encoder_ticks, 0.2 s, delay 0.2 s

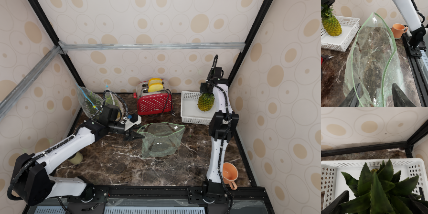R joints -6 136 137 -53 2 0, 598 -390 188, 59 -10 -80, -14 -99 1, 80. L joints -28 78 56 -22 49 35, 246 29 233, 5 -89 -45, -100 -7 2, 49. Camera -121 -71 878, 64 1 -77, 1 -100 -1
1975,3600,3611,1448,2067,2048,80,1731,2933,2686,1796,2608,2441,49

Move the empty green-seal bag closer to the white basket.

1975,3592,3607,1437,2068,2048,80,1730,2929,2686,1816,2601,2437,49
